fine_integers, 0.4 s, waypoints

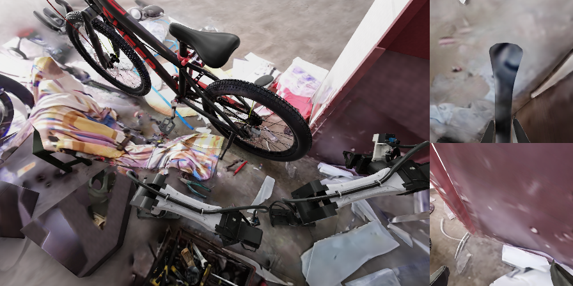R 185 -478 309, 83 -4 -56, -4 -100 1, 92. L -77 -8 119, 6 -5 -100, -95 -30 -4, 15. Camera -156 38 916, 51 3 -86, 6 -100 0
18546,-47795,30907,27478,-422,14666,9159,-7742,-829,11857,25229,-18556,1259,1524

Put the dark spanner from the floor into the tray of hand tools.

18548,-47795,30920,27473,-423,14674,9180,-16847,-107,15206,19117,-23373,1471,0
